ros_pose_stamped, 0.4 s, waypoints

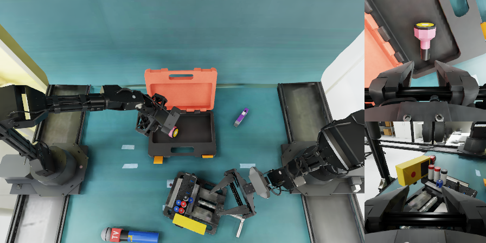R -128 -102 107, -33 94 -11, 94 33 -1, 59. L 168 96 76, 10 -20 -97, -87 46 -19, 40. Camera -202 -7 873, 42 1 -91, 0 -100 -2
right_pose: {position: {x: -0.1280, y: -0.1017, z: 0.1065}, orientation: {x: -0.432, y: -0.607, z: -0.384, w: 0.545}}
right_gripper: {position: 0.0587}
left_pose: {position: {x: 0.1685, y: 0.0955, z: 0.0757}, orientation: {x: 0.507, y: -0.854, z: 0.113, w: 0.006}}
left_gripper: {position: 0.0395}

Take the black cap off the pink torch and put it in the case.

right_pose: {position: {x: -0.1281, y: -0.1016, z: 0.1065}, orientation: {x: -0.433, y: -0.607, z: -0.384, w: 0.545}}
right_gripper: {position: 0.0598}
left_pose: {position: {x: 0.1735, y: 0.0857, z: 0.0251}, orientation: {x: 0.502, y: -0.857, z: 0.115, w: 0.009}}
left_gripper: {position: 0.0408}
